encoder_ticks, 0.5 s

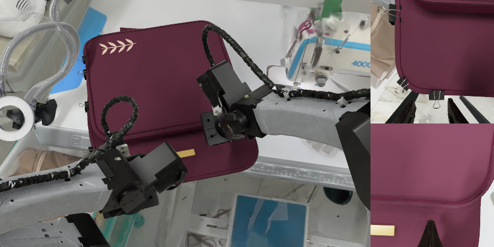R joints 47 108 68 -22 10 20, 323 47 50, 45 21 -87, 42 -91 0, 0. L joints -44 53 20 -47 -27 -68, 153 208 31, 43 22 -88, 44 -90 -1, 42. Camera -211 28 821, 57 10 -82, 17 -99 0
2579,3276,2819,1796,2166,2270,0,1544,2652,2278,1513,1743,1278,42

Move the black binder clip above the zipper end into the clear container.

2566,3292,2800,1827,2157,2258,0,1584,2692,2229,1637,1769,1353,37
